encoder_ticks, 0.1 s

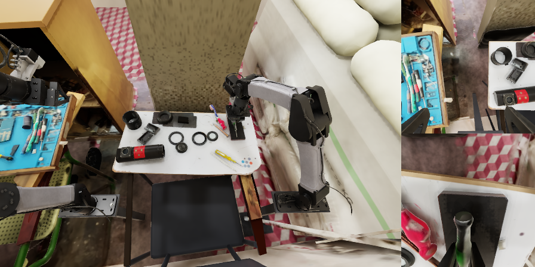R joints 31 129 103 -63 1 27, 371 -187 31, 0 1 -100, 6 -100 -1, 16. L joints 11 76 98 -84 6 12, 274 451 313, 47 0 -88, -3 -100 -2, 92. Camera -88 -1 727, 49 -2 -87, -2 -100 2
2402,3513,3215,1332,2055,2356,16,2179,2912,3166,1090,2115,2183,92

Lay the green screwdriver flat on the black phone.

2409,3523,3208,1348,2051,2356,13,2179,2912,3166,1090,2115,2183,92
